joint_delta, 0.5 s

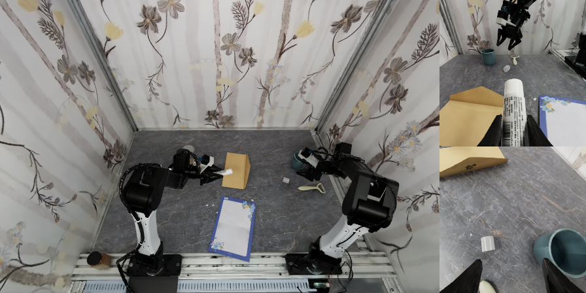R joints -23 102 67 -37 -43 -74, 387 -340 113, 47 54 -70, 82 -56 12, 63. L joints -14 112 50 38 73 23, 344 52 134, 1 -99 -13, -100 -1 0, 24. Camera -132 57 900, 64 0 -77, -1 -100 0

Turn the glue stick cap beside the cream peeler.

R522475309713410623499 L500500500500500500476
